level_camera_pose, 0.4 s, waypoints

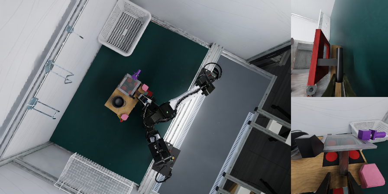R -34 1161 55, -71 39 59, 64 1 76, 30. L 5 1328 2, -19 31 93, 33 92 -23, 14. Camera 1378, 0 100 4, 100 0 0
R492790264429539559564501576030 L501832250481531593533592477014

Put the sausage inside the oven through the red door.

R490793268431540560566502575031 L502832251483530594532592477013
